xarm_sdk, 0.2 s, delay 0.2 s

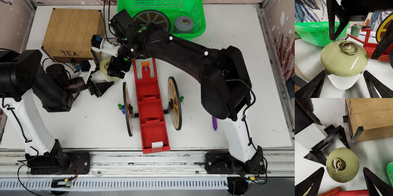R 358 128 97, 9 57 -82, 98 -21 -4, 87. L 343 169 33, 46 -86 -20, -88 -48 4, 86. Camera -1 0 700, 34 0 -94, 0 -100 0
right.set_servo_cartesian([357.5, 128.1, 96.7, -177.0, -34.9, 76.0])
right.set_gripper_position(848)
left.set_servo_cartesian([343.1, 169.0, 33.4, 169.6, -78.2, -51.4])
left.set_gripper_position(842)

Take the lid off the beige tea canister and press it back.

right.set_servo_cartesian([362.4, 145.7, 101.8, -179.4, -36.9, 77.2])
right.set_gripper_position(850)
left.set_servo_cartesian([355.6, 158.0, 35.4, 171.7, -78.8, -51.7])
left.set_gripper_position(850)
